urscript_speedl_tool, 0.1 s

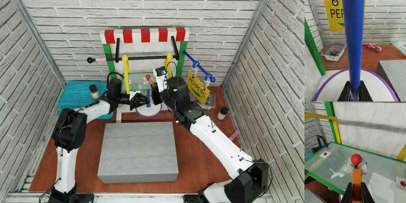R 13 531 512, -47 29 83, 87 0 49, 14. L -21 699 560, 99 13 -1, -1 0 -100, 12. Camera 903, 1 78 62, 100 -1 0

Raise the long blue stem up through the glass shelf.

speedl(in_tool([-0.003, 0.000, 0.003, 0.00, 0.00, 0.00]), a=5) # right
rq_move(255) # right
speedl(in_tool([0.000, 0.000, 0.000, 0.00, 0.00, 0.00]), a=5) # left
rq_move(255) # left
